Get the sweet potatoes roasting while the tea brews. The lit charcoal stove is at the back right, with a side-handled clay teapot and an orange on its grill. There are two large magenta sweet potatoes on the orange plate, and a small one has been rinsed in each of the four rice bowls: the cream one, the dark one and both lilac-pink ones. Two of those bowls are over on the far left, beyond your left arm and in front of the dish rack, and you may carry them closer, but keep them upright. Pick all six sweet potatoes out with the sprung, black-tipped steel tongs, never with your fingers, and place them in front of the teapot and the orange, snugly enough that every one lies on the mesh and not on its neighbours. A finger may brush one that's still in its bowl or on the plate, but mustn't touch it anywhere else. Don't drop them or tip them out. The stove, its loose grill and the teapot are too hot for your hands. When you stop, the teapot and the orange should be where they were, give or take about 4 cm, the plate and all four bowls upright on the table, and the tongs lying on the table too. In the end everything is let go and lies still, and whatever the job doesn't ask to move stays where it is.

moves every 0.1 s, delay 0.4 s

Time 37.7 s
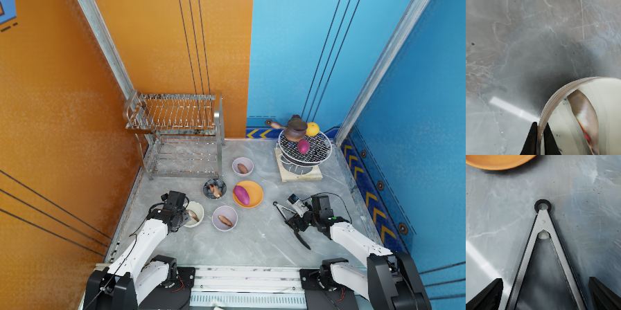C551 R566721338461580546574497567086 L440716332492593536586488550006

R498505490485499490500 L506484517508501498494
R500504493479500482500 L503489512506500498494
R504505495474502476500 L501495505503500499494
R509509492470505471500
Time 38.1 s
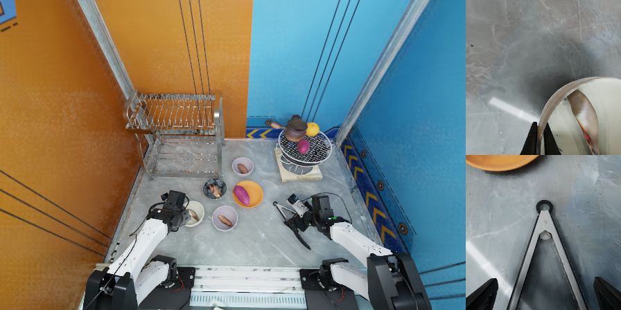C551 R566721337460580545574498568094 L441715333493592538586487549006

R513511487468506469500
R516512483469506468500
R517509481470506469500
R517511482476505474500
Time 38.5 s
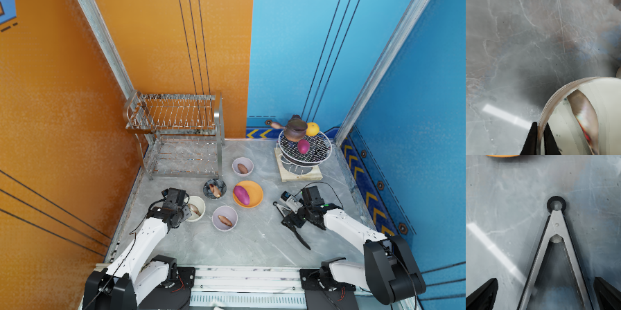C551 R562721338470591528570501571094 L442712337495590543586483548006

R516513482482504480500
R516509483488503486500
R513504487492503490500
R509499493495502493500
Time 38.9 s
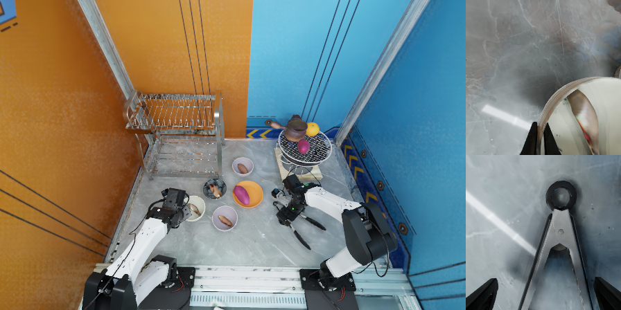C551 R562724339495600502572502569094 L442712337495590544586482547006

R507499494496502495500
R506499495496501495500
R506500494497501495500
R505500495497501496500
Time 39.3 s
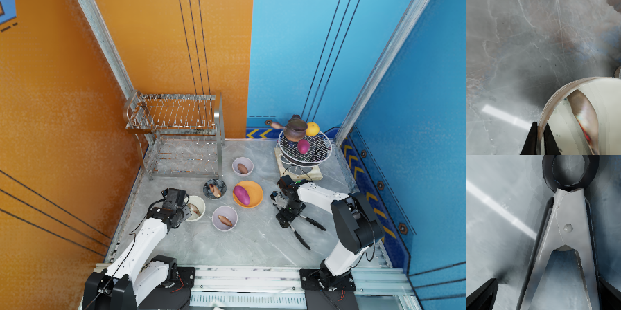C551 R564727336505600492574502568094 L442712337495590544586482547006

R504500496498500497500
R502500497
hold
hold
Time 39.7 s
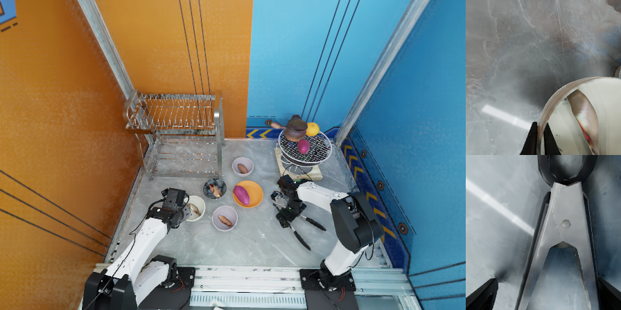C551 R565727335507599490574501567094 L442712337495590544586482547006

hold
hold
hold
R504501502 L500509499
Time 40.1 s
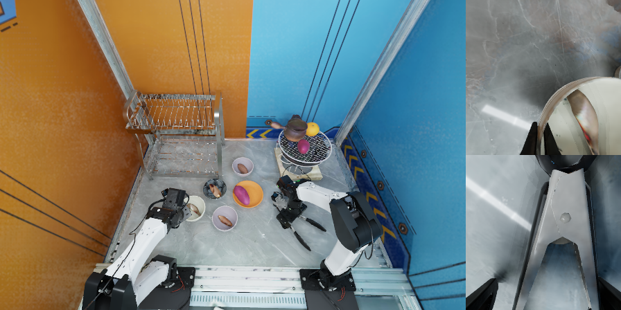C551 R565727334509599489575501567094 L442712337495590544586482547006

R508502504 L500518499
R507502504500500500460 L500522499
R506501503500500500460 L500521500
R503501502500499501473 L501512504
R502501502500499501493 L501506506
R502501502500499501495 L501503505502500500524
R501500502 L500503503501500500524
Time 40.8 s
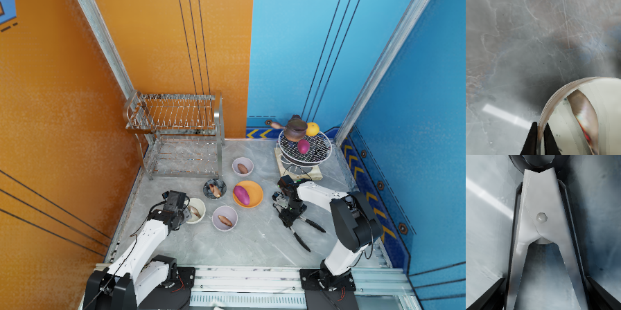C551 R567727334510599488575500566066 L442716336494590542586483548006

R500484502 L500505500500500500519
R498468501501499502500 L499506496
R478451498507499508500 L500495487497500501500
R460440494514500514500 L500482480496500501500
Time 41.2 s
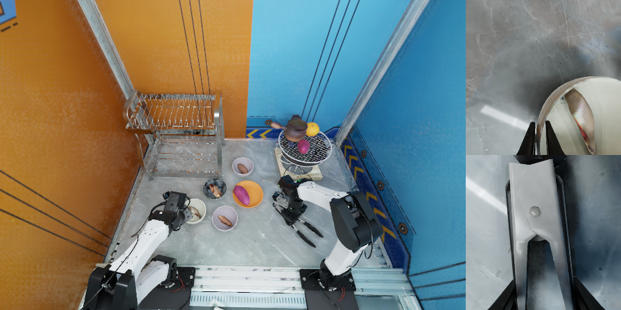C551 R567727334510599488575500566050 L442717338495589545586481547019

R437438491521499522500 L492463473497503503500
R421441493526499528500 L483447471497505506500
R417446497527499531500 L460445487503510513500
R417448501528499533500 L441452500506515520500
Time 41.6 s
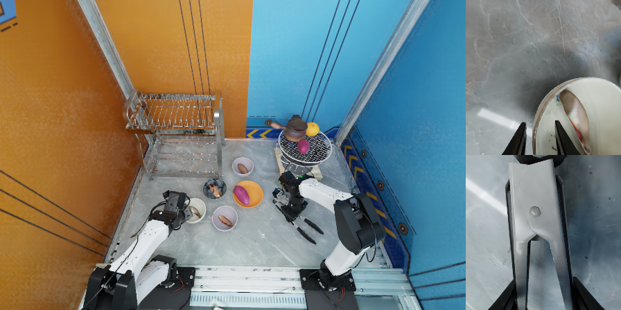C551 R565720336507599492574500567050 L442716338496589546586480547029

R419448503527499534500 L428462507506513524540
R419445504528499536500 L429462513506512524540
R418439505529499538493 L445464515506510520540
R417434506530499540493 L456468516505508516526
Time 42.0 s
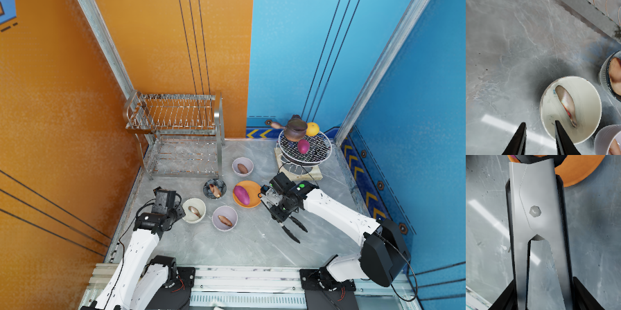C551 R543702333484597517568498573050 L435698335492584554588480544029

R419431505528499541500 L477479511504506510517
R422429504527499541500 L490487507502504505505
R438443502521499534500 L497490505503503503500
R452459500515499526500 L499490504502502502500
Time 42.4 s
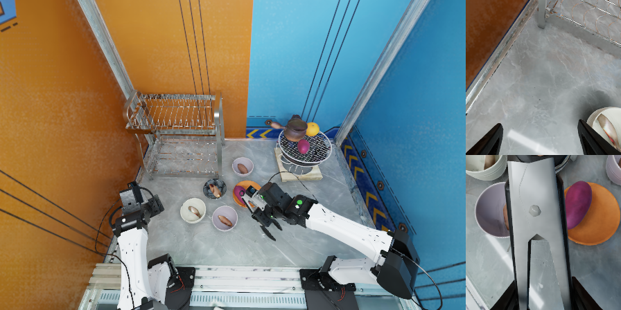C551 R520691330457583535562499578046 L411689337476578557590496544084

R471472502509500518500 L499490504503502501500
R483477503506502513500 L498491504502501501500
R490477504505502512500 L498491504
R492478503504502511500 L498492503
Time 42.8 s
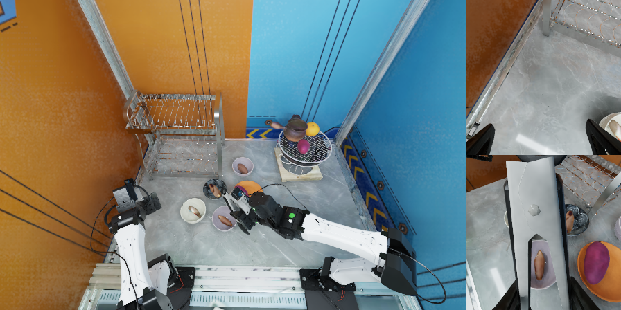C551 R499680328435559547557498582044 L408688338474577558591500541094

R492479502504502510500 L499496502
R493480502503502510500
R493482502503501509500
R495484502503501508500
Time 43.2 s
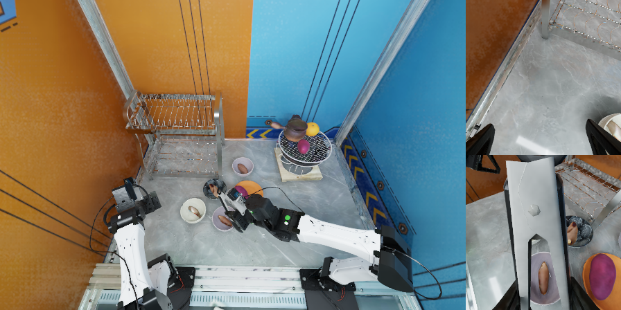C551 R496678328432555548557498582044 L407686339474576559591500540094

R497487501502500506500
R498490500502500504500
R499492500
R500495499
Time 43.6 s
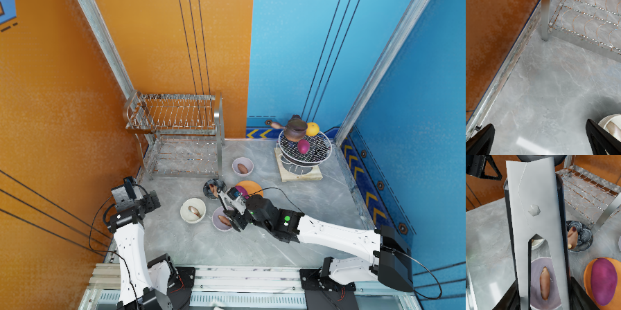C551 R494676329430551550558499582044 L407685339474576559592500540094

R501498499
hold
hold
R501502500
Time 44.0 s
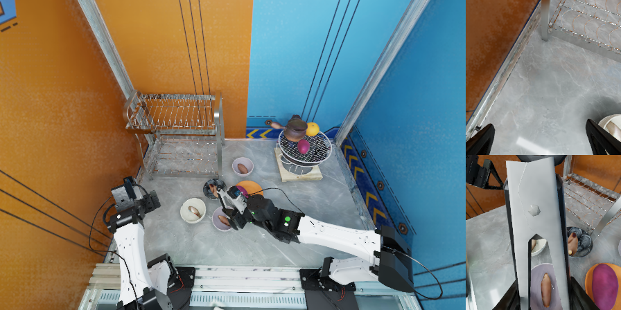C551 R493674329428547551558500581044 L407685339474576559592500540094

R501502500
R501502500
R501502500
hold
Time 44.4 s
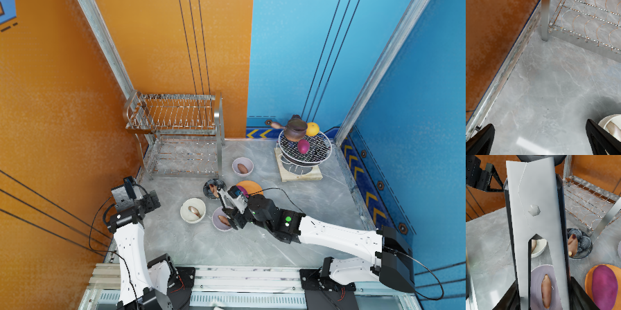C551 R493673329428546551558500582044 L407685339474576559592500540094

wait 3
R498498502502500503500
R495495504504501508500
R492491506507501512500
R489485508509501516500
R487479510510501518500
R485477511510501519500
R484480512511501519500
R484486512511501519500
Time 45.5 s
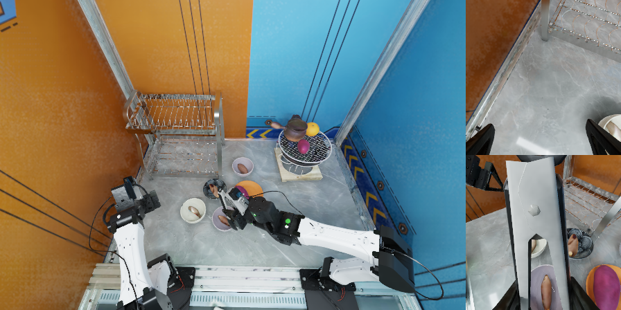C551 R493675329426542552558501581044 L407685339474576559592500540094

R487501510510501517500
R490512508509501516500
R493521507508501513500
R495524506507501511500
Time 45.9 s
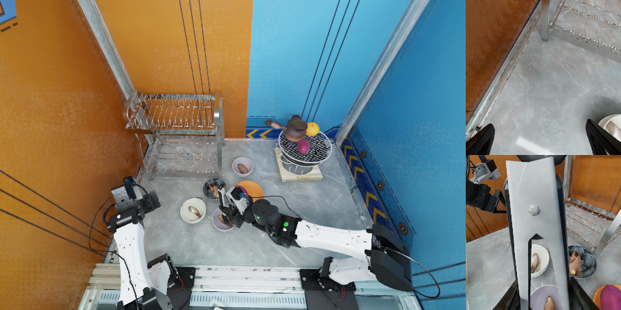C551 R490671331421526555558503581044 L407685339474576559592500540094

R496522505505501508500
R498520504503501504500
R498508504503501504500
R499500503503501503500
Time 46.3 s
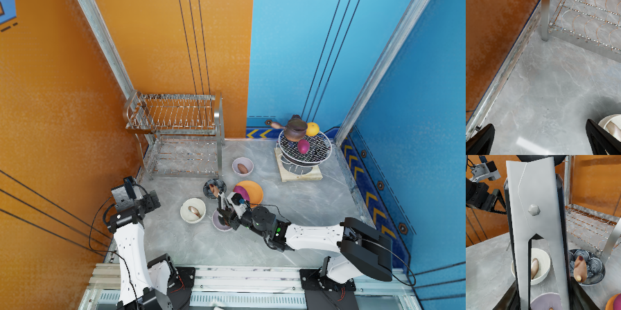C551 R488681332419516556558504582044 L407685339474576559592500540094

R499497503503501503500
R499499503
R499502503
R499503503
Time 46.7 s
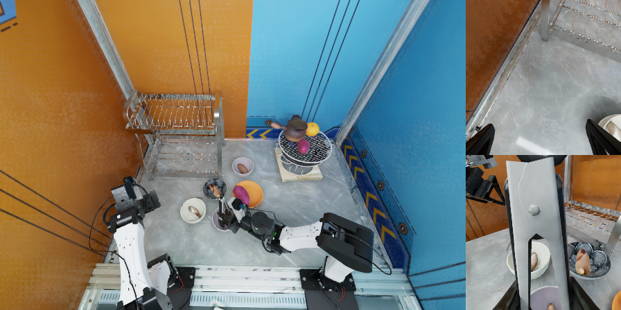C551 R488688333419514557558504582044 L407685339474576559592500540094

R499504502
R500503502
hold
hold
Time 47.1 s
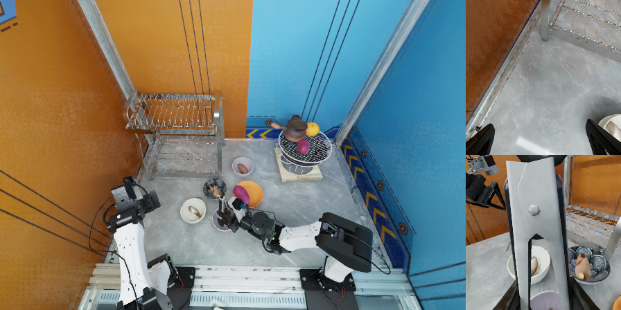C551 R487687333419511557558504582044 L407685339474576559592500540094

hold
hold
hold
R500501501499500500481
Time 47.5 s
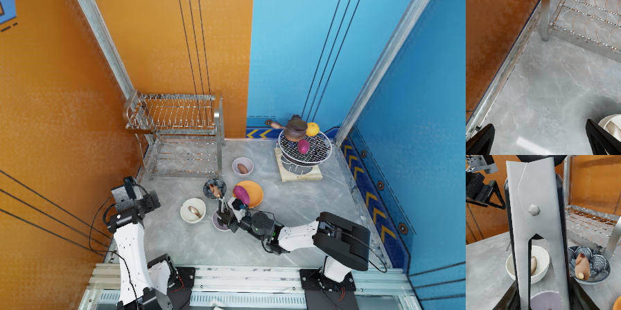C551 R487688333419511557558503581044 L407685339474576559592500540094

R500501501499500500481
R500500500499500500489
R500500500499500500489
R500500500499500500490
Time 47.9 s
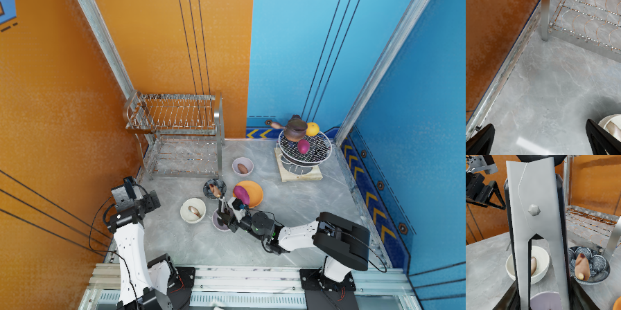C551 R487688333419511558558503581041 L407685339474576559592500540094

hold
R500486500
R500473500
R503456501498500497490
R505439502498500496490
R520433515498500497490
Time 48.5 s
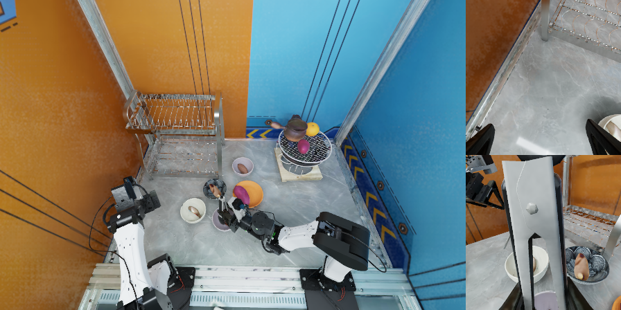C551 R487688334419511558558503581037 L407685339474576559592500540094

R536440526497501497490
R550455536496503496490
R553462537496503495490
R550459535497501497490
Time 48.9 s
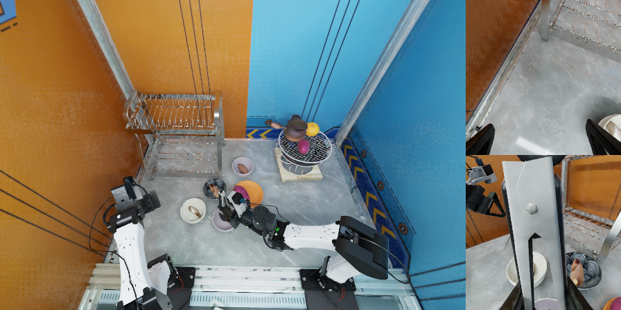C551 R489675335420513559559503580037 L407685339474576559592500540094

R549451534498501499490
R550446533500500500490
R550444532500500500490
R550444532501500500490
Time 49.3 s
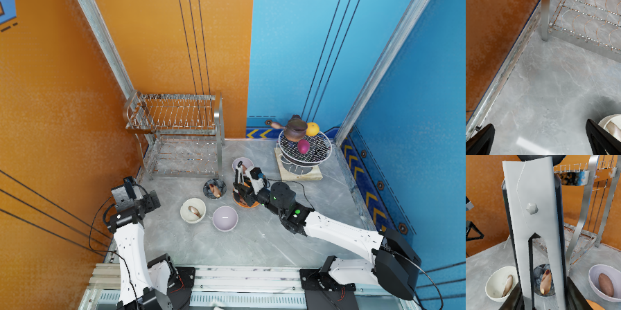C551 R506659350427515566567505574037 L407685339474576559592500540094

R549445532501501500490
R547450534500501500490
R546457537498501499490
R549462539498501499490
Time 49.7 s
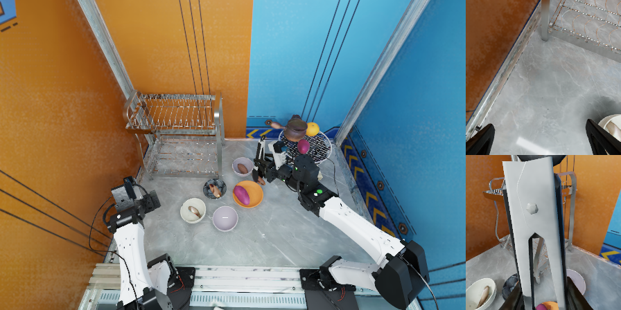C551 R526643366433515573574506567037 L407685339474576559592500540094

R551463541499502499490
R554471542501503499490
R555478545502503499490
R556492546502504499490
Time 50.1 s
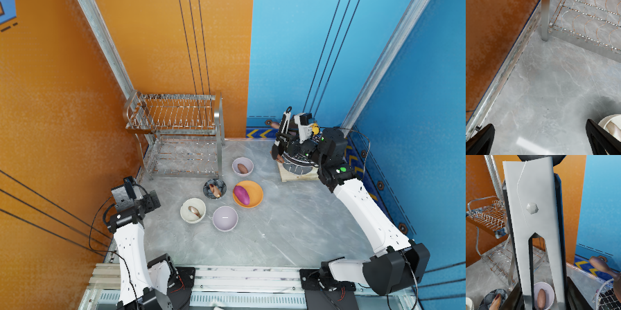C551 R546626381440512579580506559037 L407685339474576559592500540094

R557500548502504499490
R556511547502505499490
R555515546503505499490
R544514537503504499490
